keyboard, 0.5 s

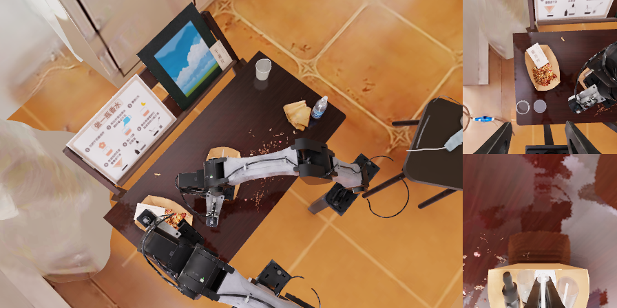R -44 1184 211, -1 100 1, -99 -1 13, 5. L -142 927 52, -33 89 31, 68 0 74, 59. Camera 1230, 0 96 27, 100 0 0

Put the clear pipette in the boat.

R> s1 q1 z14
